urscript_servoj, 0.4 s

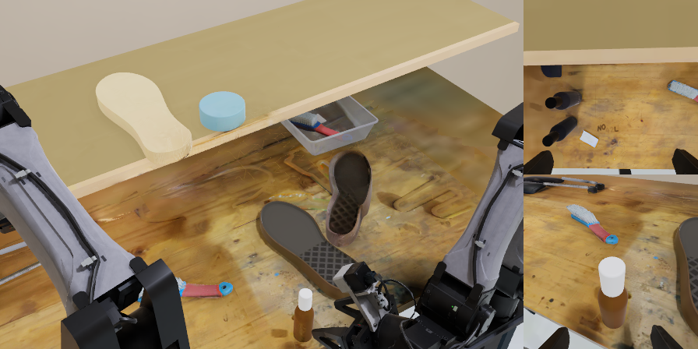R joints 104 90 31 -7 67 66, 83 -29 82, 85 38 -38, 40 -92 -2, 64. L joints 13 77 98 -85 6 12, 272 360 310, 44 1 -90, 1 -100 -1, 92. Camera -364 356 854, 66 -39 -64, -51 -86 0
servoj([1.8155, 1.5640, 0.5402, -0.1250, 1.1610, 1.1492]) # right
rq_move(78) # right
servoj([0.2323, 1.3369, 1.7081, -1.4789, 0.1064, 0.2046]) # left
rq_move(0) # left

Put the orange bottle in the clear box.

servoj([1.6949, 1.6206, 0.4677, 0.2558, 1.0912, 0.8709]) # right
